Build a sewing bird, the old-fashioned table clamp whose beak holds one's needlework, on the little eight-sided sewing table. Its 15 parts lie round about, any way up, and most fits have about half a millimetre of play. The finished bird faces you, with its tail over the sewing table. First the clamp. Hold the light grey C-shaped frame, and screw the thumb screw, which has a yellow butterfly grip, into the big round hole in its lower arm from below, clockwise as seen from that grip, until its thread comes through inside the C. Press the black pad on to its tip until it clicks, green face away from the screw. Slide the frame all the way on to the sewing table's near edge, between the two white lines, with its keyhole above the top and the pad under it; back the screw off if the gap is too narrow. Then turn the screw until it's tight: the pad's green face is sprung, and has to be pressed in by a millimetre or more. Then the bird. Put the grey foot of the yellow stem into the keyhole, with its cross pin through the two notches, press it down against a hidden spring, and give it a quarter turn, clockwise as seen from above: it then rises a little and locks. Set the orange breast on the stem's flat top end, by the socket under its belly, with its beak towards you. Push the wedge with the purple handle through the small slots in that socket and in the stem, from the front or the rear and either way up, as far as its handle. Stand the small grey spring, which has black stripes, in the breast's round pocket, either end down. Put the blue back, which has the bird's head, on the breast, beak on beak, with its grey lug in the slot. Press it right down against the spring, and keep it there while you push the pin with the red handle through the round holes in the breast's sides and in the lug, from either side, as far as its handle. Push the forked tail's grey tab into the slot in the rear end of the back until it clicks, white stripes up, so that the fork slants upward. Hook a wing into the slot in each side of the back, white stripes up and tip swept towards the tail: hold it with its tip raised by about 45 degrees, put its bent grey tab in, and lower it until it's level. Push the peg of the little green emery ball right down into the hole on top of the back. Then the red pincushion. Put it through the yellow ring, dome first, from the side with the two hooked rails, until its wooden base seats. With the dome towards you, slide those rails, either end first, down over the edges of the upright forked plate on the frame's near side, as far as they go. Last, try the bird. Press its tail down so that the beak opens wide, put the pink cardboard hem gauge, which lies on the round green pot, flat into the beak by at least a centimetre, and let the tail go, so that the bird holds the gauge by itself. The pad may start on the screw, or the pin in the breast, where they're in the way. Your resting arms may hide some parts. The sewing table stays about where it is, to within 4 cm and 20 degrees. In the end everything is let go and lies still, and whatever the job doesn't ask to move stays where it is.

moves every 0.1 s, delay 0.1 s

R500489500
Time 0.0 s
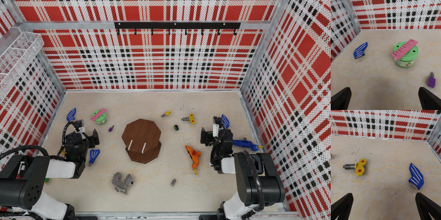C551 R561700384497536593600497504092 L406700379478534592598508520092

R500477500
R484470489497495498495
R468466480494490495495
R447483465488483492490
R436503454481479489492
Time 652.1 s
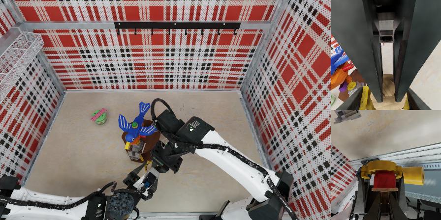C551 R492664314447583482577539450011 L492668319550514586576540449056

R496502503
R498500502
R500499502
R500499502
R500499502
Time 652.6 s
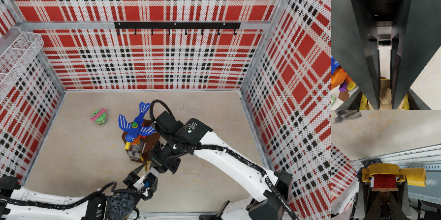C551 R491664314446582483577540450011 L492668319549514586576540449056

R500498501
R500499501
R500498502
R500499502
R500498501
R500498501
R500498501
R500498502
R500498502
R500499501
R500498501
R501499501
R501499501
R501499501
R501498501
R501498501
R501498501
R501498501
R501498501
R501498501
R500498501
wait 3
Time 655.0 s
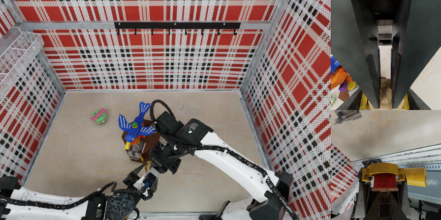C551 R491664314446582484576540449011 L492668319549514586576540449056

hold
R499501502
R499503503
R498505504
R498506505
R499507505
R499509506
R499511506
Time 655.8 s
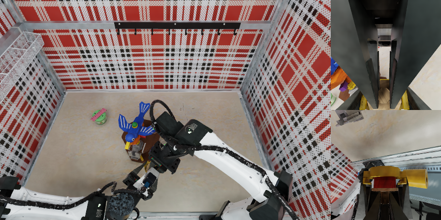C551 R490665315445582485576541449011 L492668319549514586576541450056

R499512506
R498513506
R498513506
R499511505
R499509504
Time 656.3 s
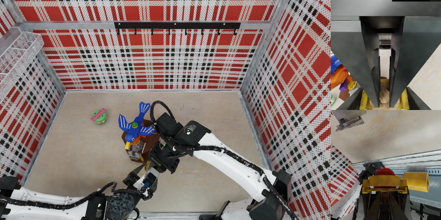C551 R490668317445582486575542449011 L492668319549514586576541450056

R499507503
R499507502
R499507502
R499507502
R499507503
R499507502
R499506502
R500504501
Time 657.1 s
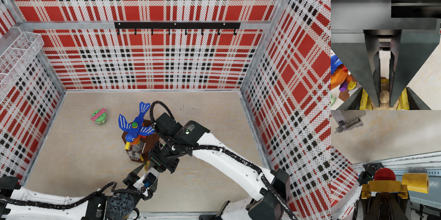C551 R490669317445582486576541449011 L492668319549514586576540450056

R500504501
R500504501
R500504501
R500504501
R500504501
R500504501
R500503500
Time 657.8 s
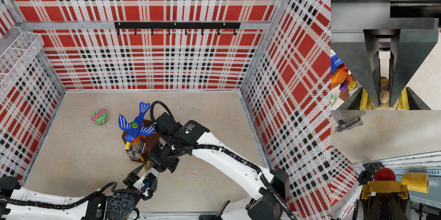C551 R489669317445582484576541450011 L492668319549514586576541450056

R500503500
R500502500
R501502500
R500502500
R500502500
R500502500
R500502500
R500502500
R500502500500501498514
R501502500500501498505
R501502501
R501500501
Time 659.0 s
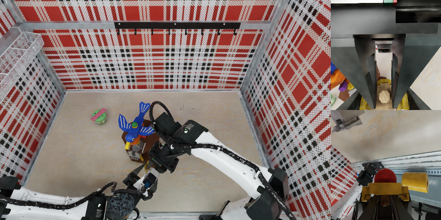C551 R489670317445582483576540449016 L492668319549514586576541450055

R501500502
R501500502
R501500502
R506491503
R512482505
R517474505
R520468506
R515475501 L500503500
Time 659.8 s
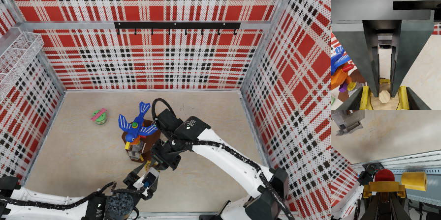C551 R493665320446583485576540448016 L492667319550513586577539449055

R510484497 L500503500
R506492494 L500503500
R504492496 L500503500
R502491497 L500503500
R501491498 L500503500
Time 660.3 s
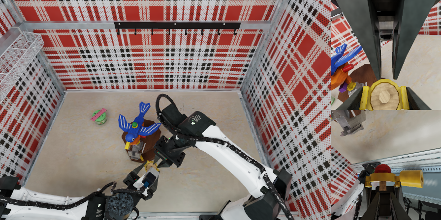C551 R495663319447584484577538449016 L492667319550513586577539449055

R501490498 L500503500
R501490498 L500503501
R501490498 L499503501
R501490499 L499503500
R501490499 L500503500
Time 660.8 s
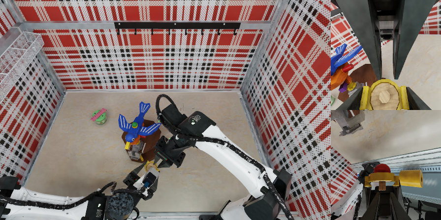C551 R495663319448584484577538449016 L492668319550513586577540449055

R500491499 L500502500
R500492499 L500502501
R500492499 L500502500
R500492499 L500502500
R500492499 L500502501
R500492499 L500502500
R500494499 L500502500
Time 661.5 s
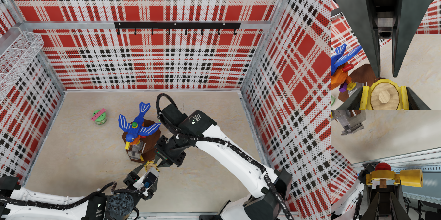C551 R495662319447583484577539449016 L492668319550513586577540449055

R501496498 L500502500
R501497498 L500502500
R501497498 L500502501
R501497498
R501497498
R501497498
R501497499
R502494505505494504508 L499496496500508505490
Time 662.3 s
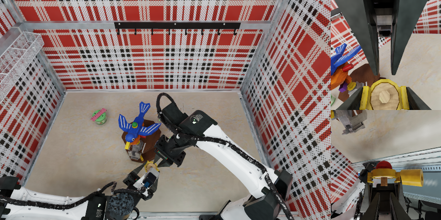C551 R495662319447583484576539449016 L492668319550514586576540449055

R502491511511488506508 L498491492501516508490
R503486522520479509519 L497481485503528511490
R503483528526471511515 L496475481506536513490
R503483533530466513523 L497479477510542516490
R503486533532463512516 L501485472513545517490
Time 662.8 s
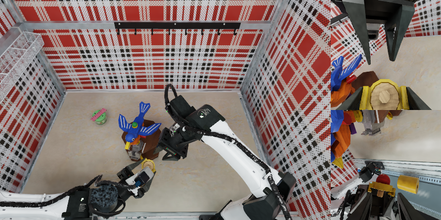C551 R497655328440579491579557477045 L489658317570515570557547433056

R502488531533461512522 L504489468515546515490
R501486530534460513515 L506488465517547512490
R499486525534459514508 L505486463519547508490
R498487521534459514500 L503481461521548504490
R497490512534459514500 L501477461523549499490
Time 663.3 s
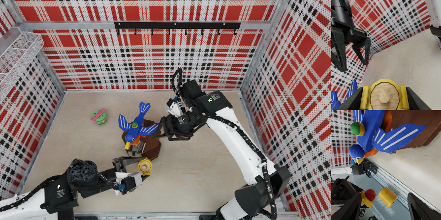C551 R500649340431573495567566536068 L489652312593517533514565426056

R496491506534459514500 L500475461525549495490
R495494498533460515500 L501486473525547493490
R494495493533460515500 L502496485524545491490
R493498485533460516500 L502504496522538489490
R493501478533461516500 L501506500520533488490
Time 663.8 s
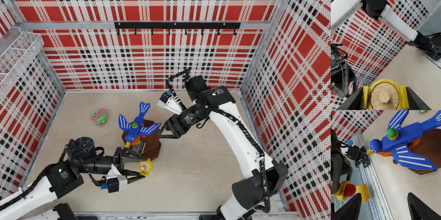C551 R500646341424564489528547584068 L490651312599512491485579441056

R493504470532461516500 L498497493517525488490
R493501464533462517500 L496489487514517489490
R493498462535461518500 L496487486510511492490
R492499460534461518500 L496491490506507495490
R492501462532463517500 L497494493504504497490
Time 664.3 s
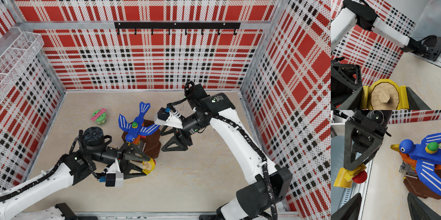C551 R499647330421558479480509598068 L490651312596506474482587454056

R492503463530465516500 L498495495503503497490
R494503468524471513500 L498495496503502498490
R495502473518476511500 L498496496502502498490
R497502482510484508500 L498497496502502498490
R498502487503490505500 L498497496
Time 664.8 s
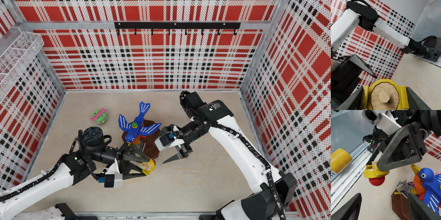C551 R498648321422556470450473582068 L490651311596505473483588456056

R499502490499495502500 L498497496
R499502491497497501500 L498498496
R499502491496498501500 L498498496
R499502491495498500500 L498498497
R499502491495498500500 L498499497
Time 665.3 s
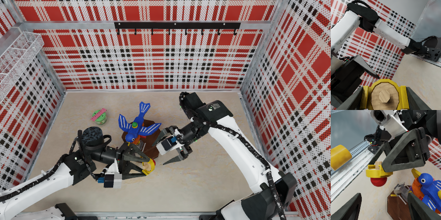C551 R498648320422555470447469579068 L490650311596505472483588457056

R498502491495498500500 L498499497
R498502492495499500500 L498499498
R498502492495499500500 L498499498
R498502492495499500500 L498499498
R498502492495499500500 L498499498
R498502492495499500500 L498499498
R498502492495499500500 L498499498
R499502492495499500500
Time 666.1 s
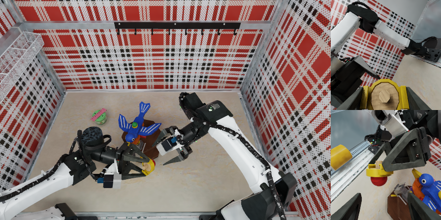C551 R498648320422555470447469579068 L489650311596504471483589457056

R499502492495499500500
R499501494495499500500 L500502500
R499501494495499501500 L500502500
R499500494496499501500 L500502500
R499501494496499500500 L500503500
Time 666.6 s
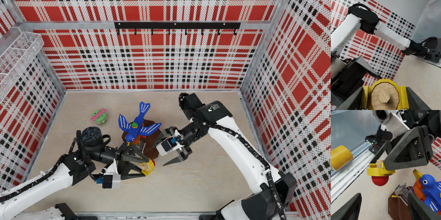C551 R498648320422555469447470579068 L489650311596504471484589458056

R499501495496500500500 L500503500
R499501495496500500500 L500503500
R499501495496499500500 L500503500
R499501495496499500500 L500503500
R499501495496499500500 L500503500
R494504491496499500500 L500503500
R490507487496499501500 L500503500
R486509486496500501500 L500503500
R486508490497501501500 L500502500
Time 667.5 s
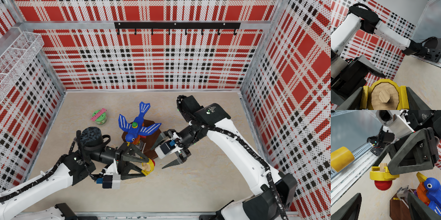C551 R496651316423554466445471578068 L489650310596504471484589458056

R487504496498502501500
R489505499
R490506500
R490507499
R491506499
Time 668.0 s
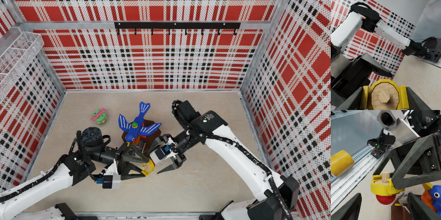C551 R492652314422553466446471579068 L489650310596504471484589458056

R492507499
R493507499
R495506500
R497505501
R498504502
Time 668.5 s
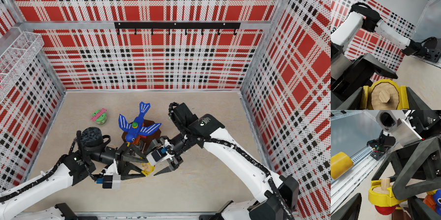C551 R490653313422552466446471579068 L489650310596504471484589457056

R499504501
R499505501
R499505500
R499505500
R499505500
R499504500
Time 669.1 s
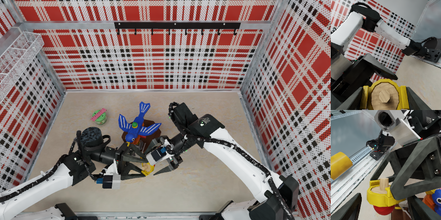C551 R490653314422552466446471579068 L489650310596504471484589457056

R499504500
R499504500
R500503500
R500503500
R500503500
R500503500
R500503500
R500503500
R500503500
R499502500
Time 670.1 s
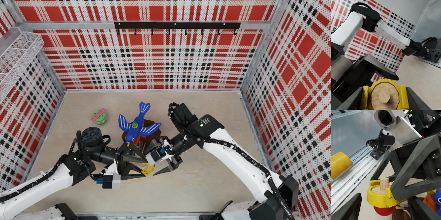C551 R490654313422553466446472580068 L489650310596504471484589457056

hold
hold
hold
hold
R500500500500500500460
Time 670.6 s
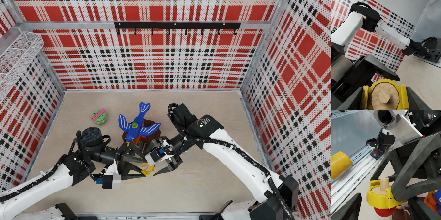C551 R490654313422553466447472580068 L489650310596504471484589457056

R500500500500500500460
R500500500500500500460
R500500500501499501460
R500500500501499501460
R500500500500499501460
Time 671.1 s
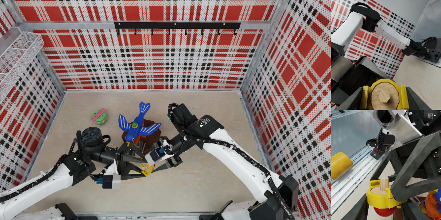C551 R490654313422553466447473580046 L489650310596504471484589458056

hold
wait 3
L500501501499500501514
L500500501499500500514
L500500501499500500513
hold
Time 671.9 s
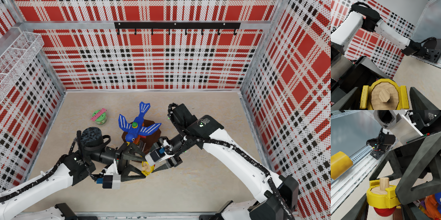C551 R490654313422553466446472580045 L489650310596504471483588456068

hold
hold
L492499503
L486500505
L482500504
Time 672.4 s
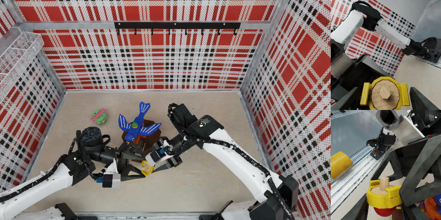C551 R490654313422553466446472579045 L488650313596504473484588455068

L486499497502503500500
L488499494502504500500
L489500494501504500500
L488499497501504500500
L489498497501504500500
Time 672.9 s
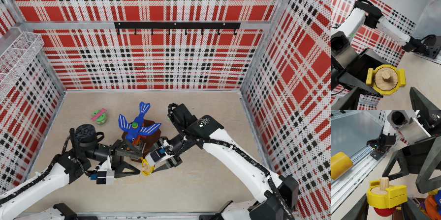C551 R489654313422553466446472579045 L483650314596504474484588455068

L489498496501504500500
L489496496502504499500
L491494495503503499500
L494493494503503498500
L497492494503503498500
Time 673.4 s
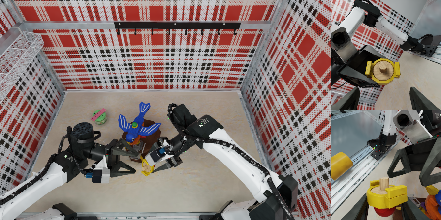C551 R489654313422553465446472579045 L480652315596505473483587454068

L498492495503503498500
L498493496502503499500
L498493496502503499500
L498493496502503499500
L498492496503503498500
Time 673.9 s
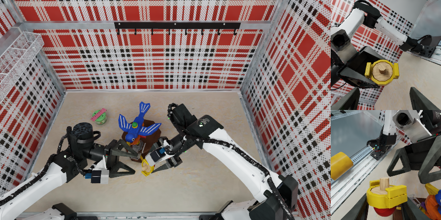C551 R489654313422553465446473579045 L480652314596505473483587454068

L499492497503502498500
L499492497503502498500
L499492497503502498500
L499492497503502498500
L499492497503502498500
L499492497503502498500
L499493497503502498500
L499493497502502498500
L499495498
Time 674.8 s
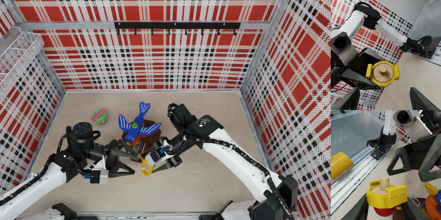C551 R489654313422553465446473579045 L479651314596504471483588456068

L500497499
L500498500
hold
hold
hold
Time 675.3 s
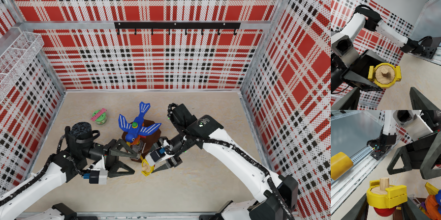C551 R489654313422553465446473580045 L479650314596504471484589457068

R497502501495506501490 L497499503492497503500
R494504502490512503490 L494498506484495505500
R490507503483519505490 L490497511472490508500
R486503505480524508490 L487497513462487510500
R481498508478527511490 L486499516454485512500
R478494511477529512490 L486503517449484513500
